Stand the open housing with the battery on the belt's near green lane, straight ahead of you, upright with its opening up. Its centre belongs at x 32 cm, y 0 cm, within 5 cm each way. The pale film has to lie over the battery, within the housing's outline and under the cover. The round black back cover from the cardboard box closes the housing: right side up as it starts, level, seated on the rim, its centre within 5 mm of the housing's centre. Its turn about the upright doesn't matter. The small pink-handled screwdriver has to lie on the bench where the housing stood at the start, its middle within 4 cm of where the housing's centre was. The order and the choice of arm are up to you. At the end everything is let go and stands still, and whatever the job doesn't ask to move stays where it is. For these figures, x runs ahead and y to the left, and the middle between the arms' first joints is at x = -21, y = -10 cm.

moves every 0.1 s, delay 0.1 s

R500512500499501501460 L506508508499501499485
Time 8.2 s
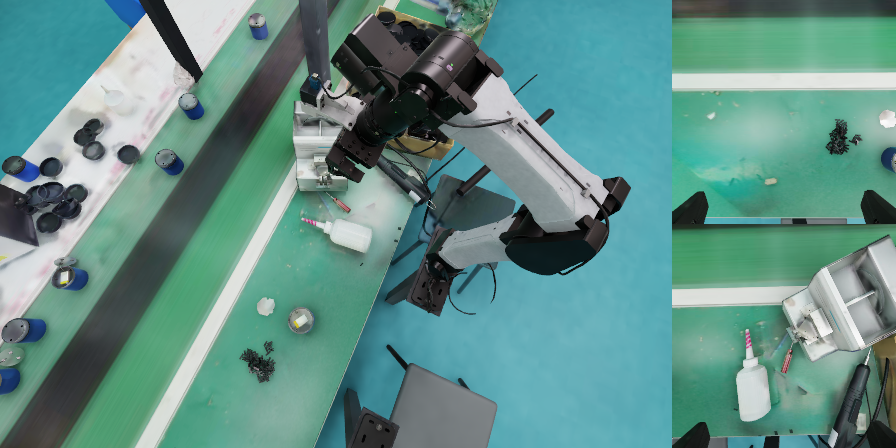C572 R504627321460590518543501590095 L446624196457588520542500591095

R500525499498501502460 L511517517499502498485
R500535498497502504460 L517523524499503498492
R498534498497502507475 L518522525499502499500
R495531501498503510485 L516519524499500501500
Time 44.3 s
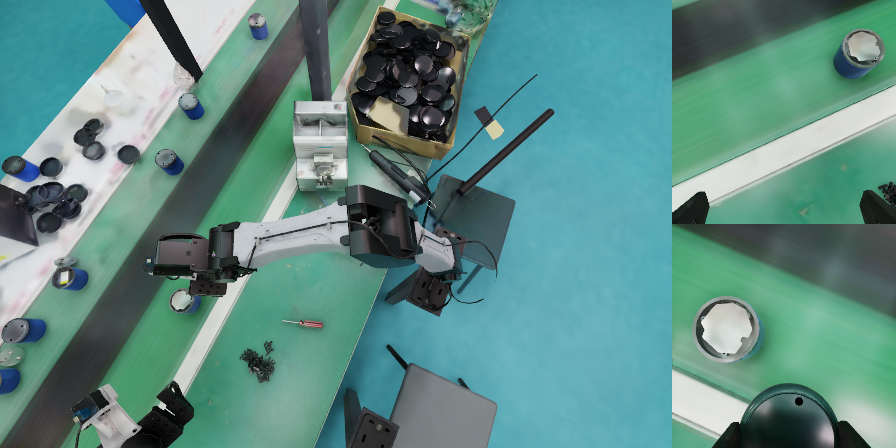C572 R426679273450587500500500600057 L418665213464582544575498566094

R486499485501493501500
R488498487501494501500
R488497489500494502500
R490499489500495501500
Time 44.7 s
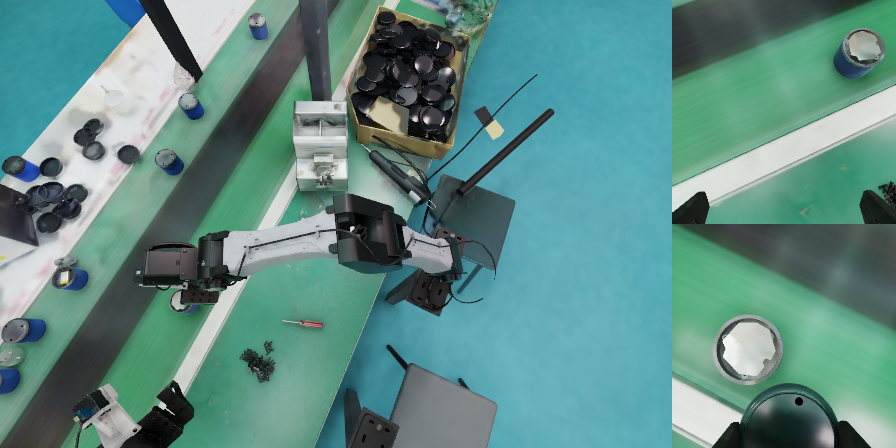C572 R422680269450586497495500600057 L418666213464582544575498566094

R491499489500495501500
R490499489500495501500
R490498489500495501500
R491498489501495501500
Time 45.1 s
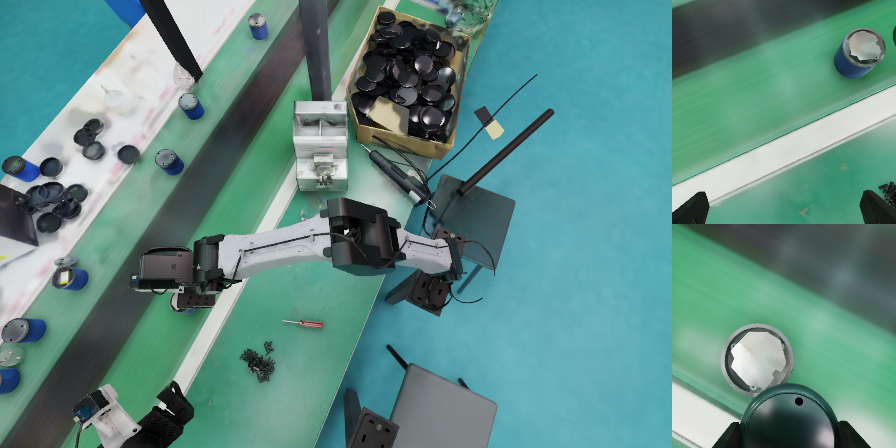C572 R420681267450586496492500600057 L418666213464582544575498566094

R493497491501496501500
R496497493501497501500
R496496495
R496496496
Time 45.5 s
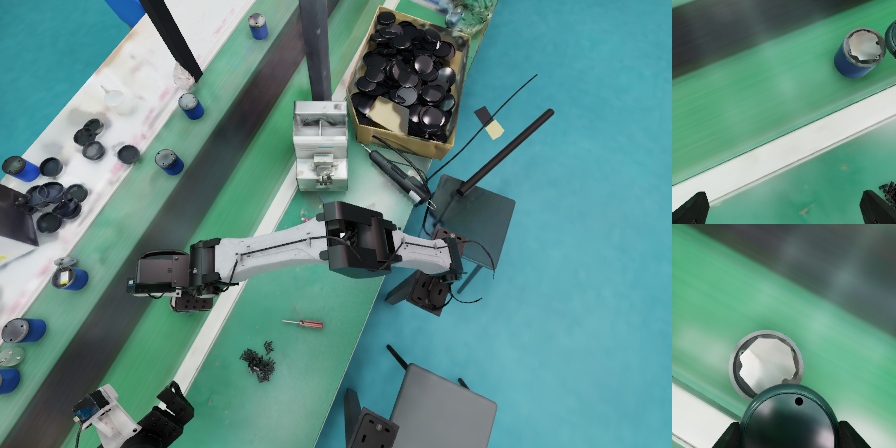C572 R419682265450587495491500600057 L418666213464582543575498566094

R496496497
R496496497
R497496497
R498498497
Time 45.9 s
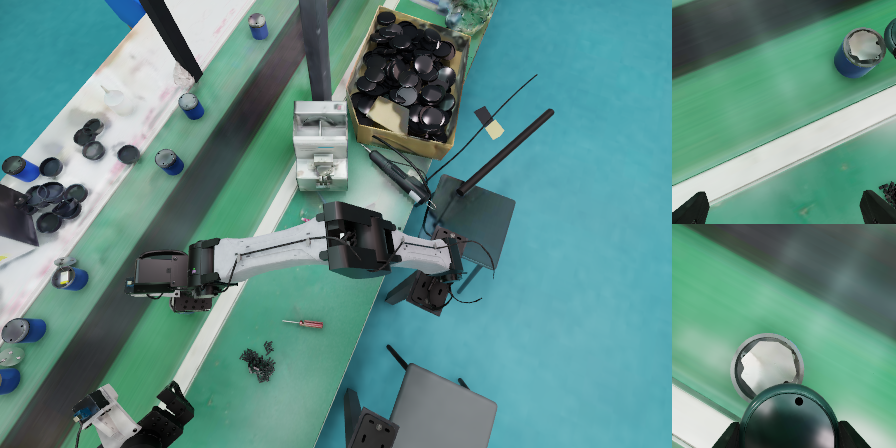C572 R418681265450586495490500599057 L418666213464582543575498566094

hold
hold
hold
hold
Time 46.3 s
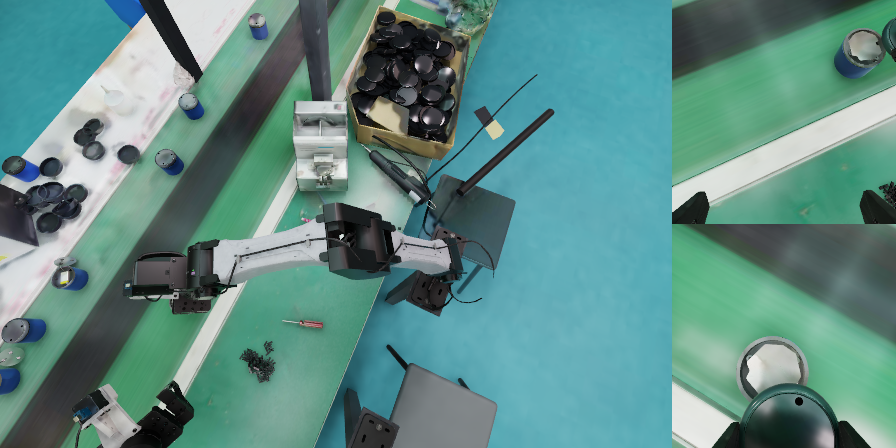C572 R418681264449586495489500599057 L418666213464582543575498566094

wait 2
R494501498
R488503496
R484505493
R487507493
R493507494
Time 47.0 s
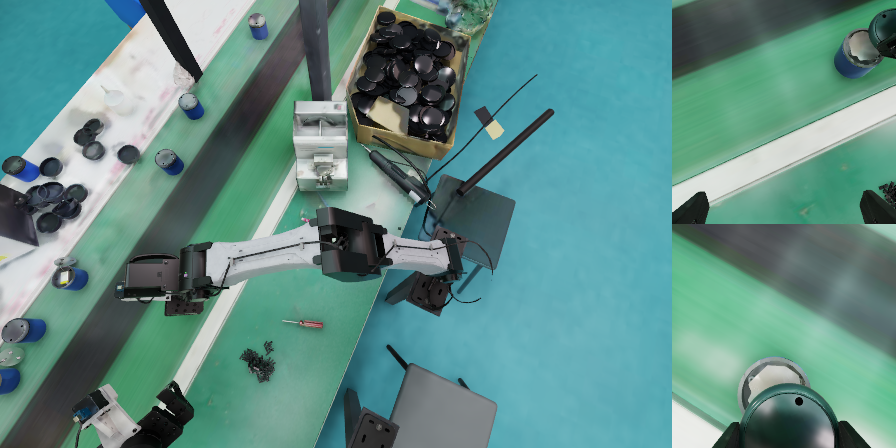C572 R413681263448585494488500599057 L418666213464582543575498566094

R496507496
R496506498
R495506498
R496506498
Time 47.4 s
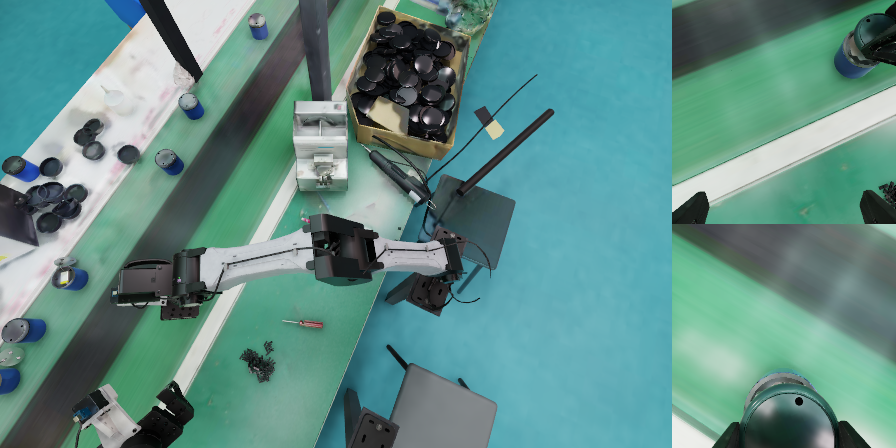C572 R410683261449586494487500599057 L418666213464582543575498566094

R499507499
R500508499
R500507499
R500507499
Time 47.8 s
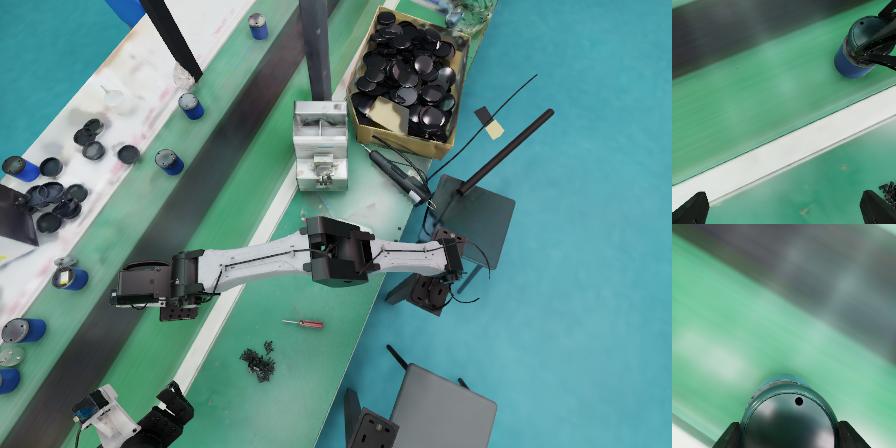C572 R410685261449586494487500599057 L418666213464582543575498566094

R500506499
R500505500
R500505500
R500505500
R500505500
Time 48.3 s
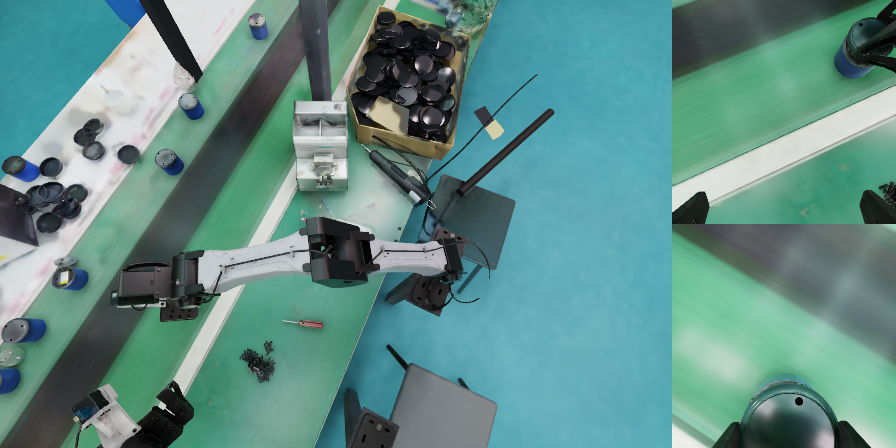C572 R410685260449586494487500599057 L418666213464582543575498566094

R500505500
R501504501
R500503501
R500501501
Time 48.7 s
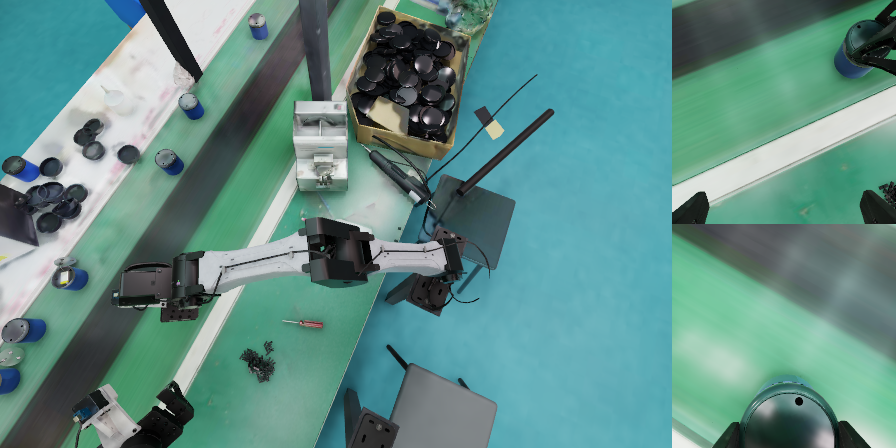C572 R410686260449586494488500599057 L418666213464582543575498566094

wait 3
R500500501
R500502501
R500503500
R501504501
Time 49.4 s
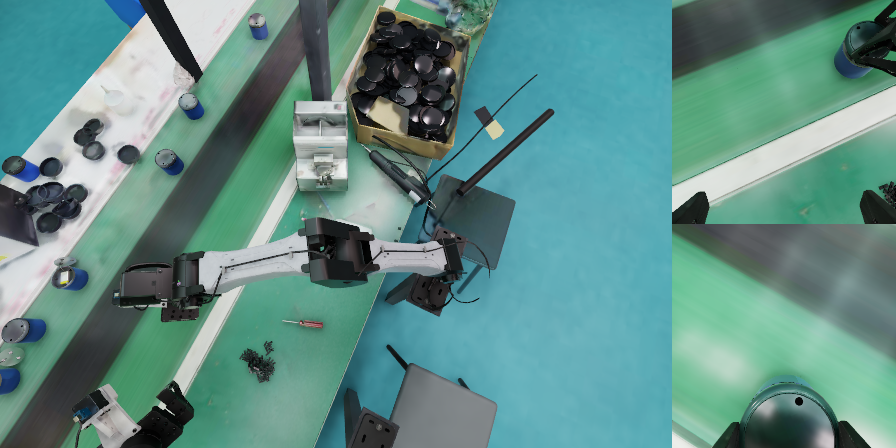C572 R410687260449586494488500599057 L418666213464582543575498566094

R501503501
hold
R500499500500500500521
R500499500500500500521
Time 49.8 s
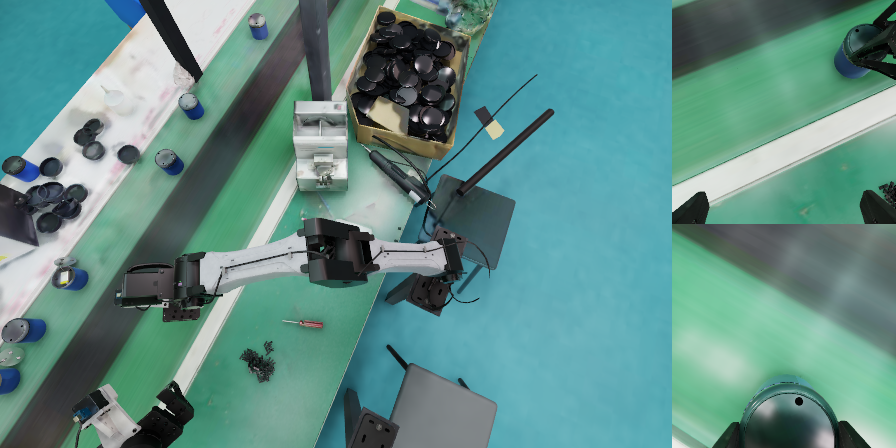C572 R410688261450586494488500599062 L418666213464582543575498566094

R500500500500500500512
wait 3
R500492500
R500485500
R504474501
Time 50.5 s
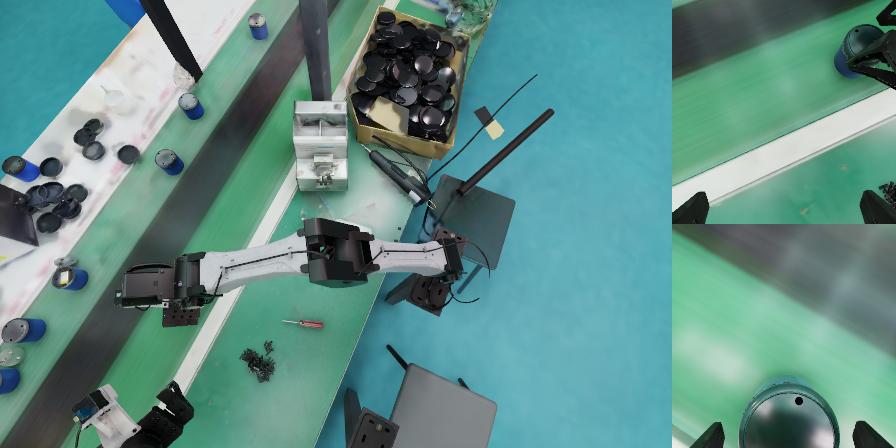C572 R410688261450586494488500599077 L418666213464582543575498566094

R507465501
R515460502
R521449502
R523439503499500503500
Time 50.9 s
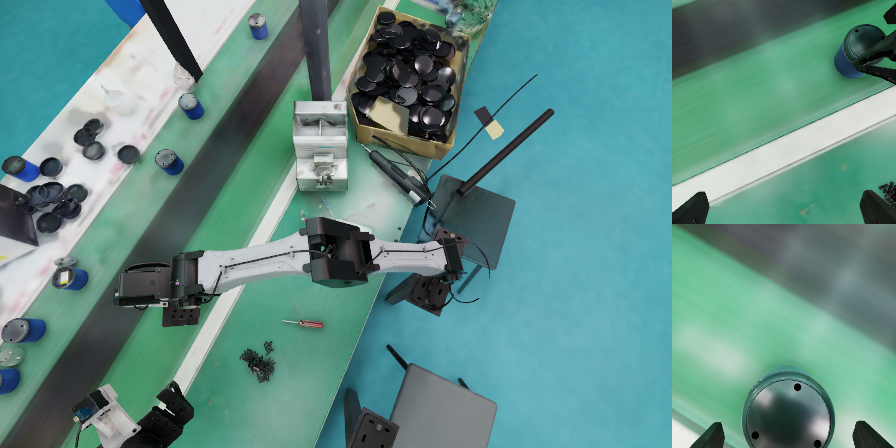C572 R412685261452588494488500599077 L418666213464582543575498566094

R524436503499500504500
R518452502499500503500
R512471501
R509487500
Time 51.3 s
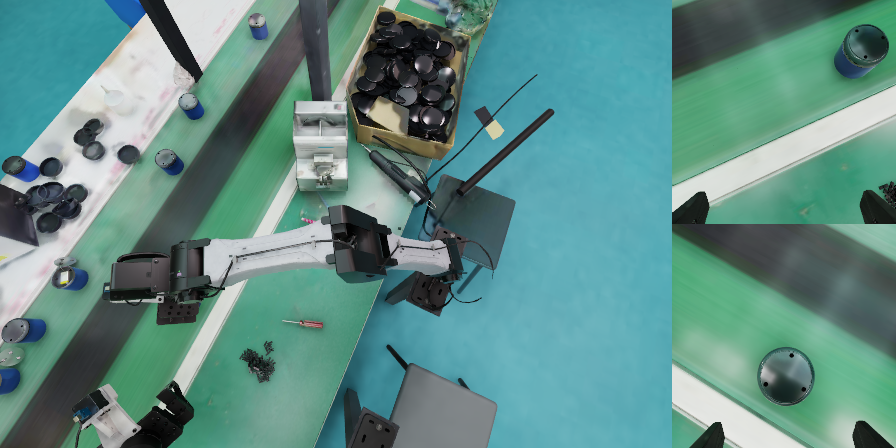C572 R416670261448585494488500599077 L418666213464582543575498566094

R508491500
R507490500
R506490500
R505489500
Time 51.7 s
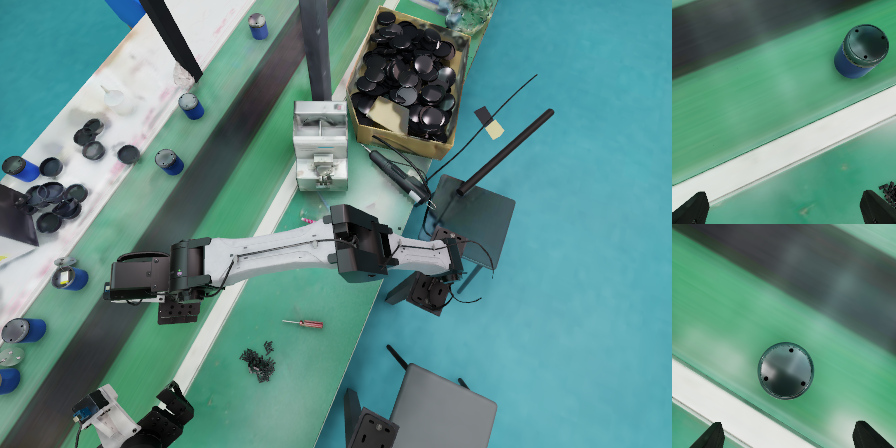C572 R417670262450586494489500599077 L418666213464582543575498566094

R503489500
R502489500
R501492499
R500497499
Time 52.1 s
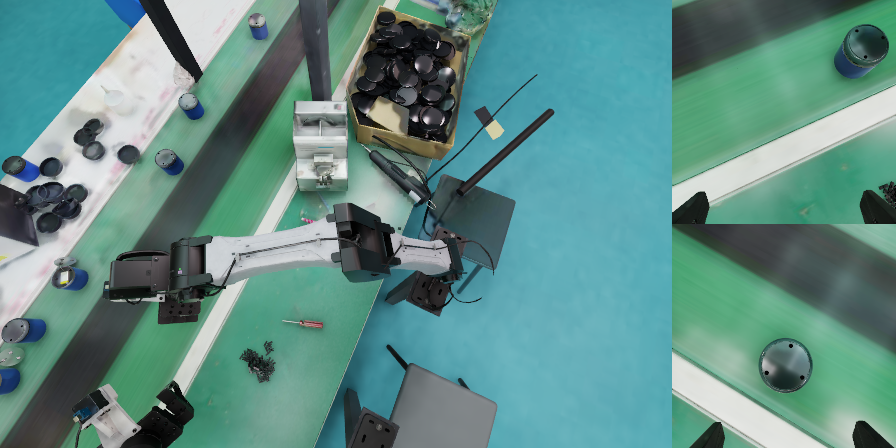C572 R418668262450586494489500599077 L418666213464582543575498566094

hold
R500503499
R500503500
R500503500
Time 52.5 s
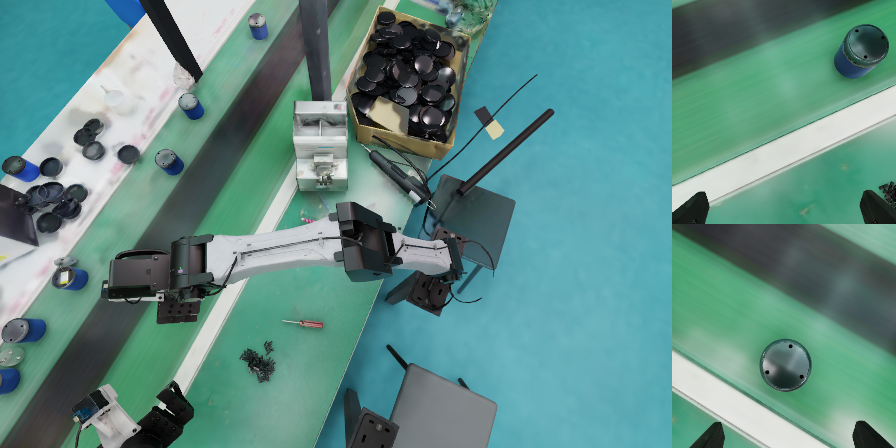C572 R418667262449586494489500599077 L418666213464582543575498566094

hold
hold
hold
hold
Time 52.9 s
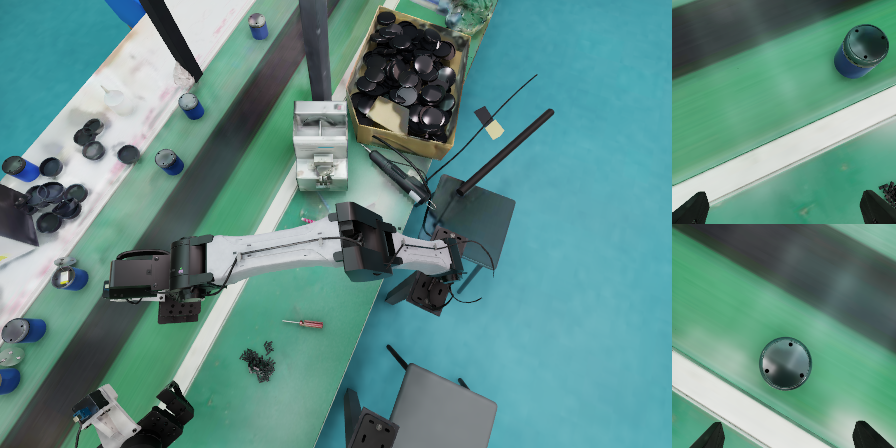C572 R419668262450586494489500599077 L418666213464582543575498566094

hold
hold
hold
hold
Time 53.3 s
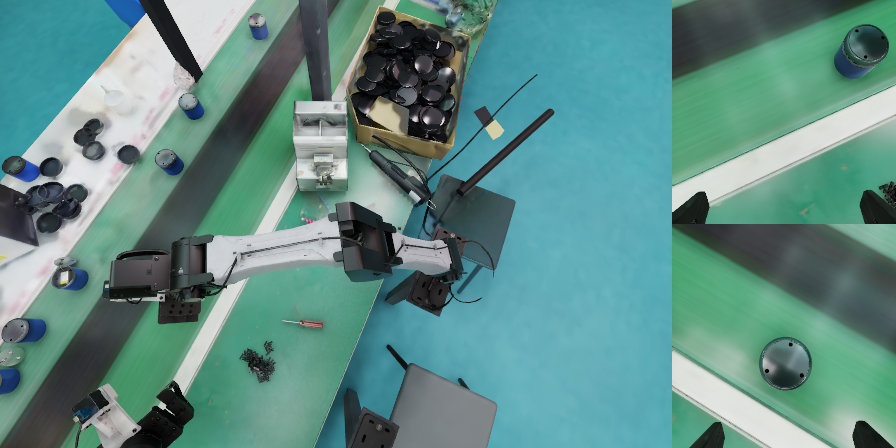C572 R419668262450586494489500599077 L418666213464582543575498566094

hold
hold
hold
hold
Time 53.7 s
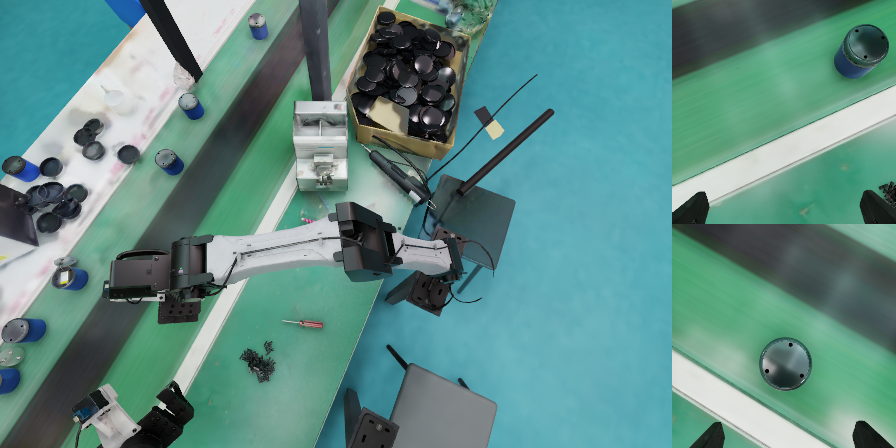C572 R418668262449586494489500599077 L418666213464582543575498566094

hold
hold
hold
hold
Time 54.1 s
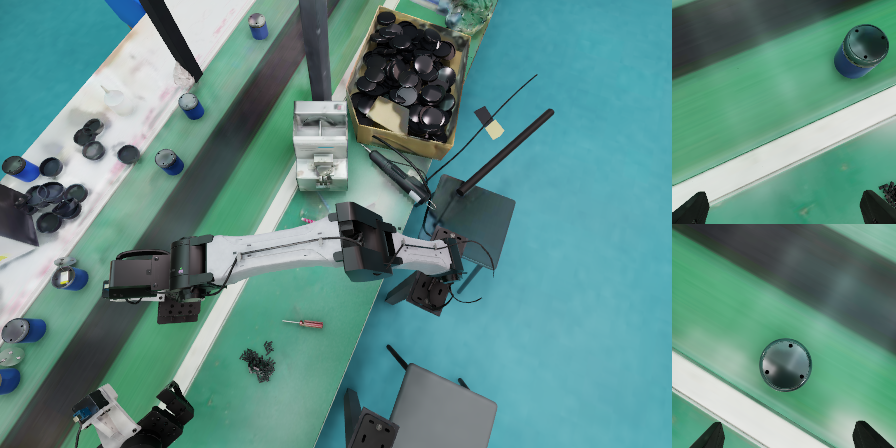C572 R418667262449586494489500599077 L418666213464582543575498566094

done
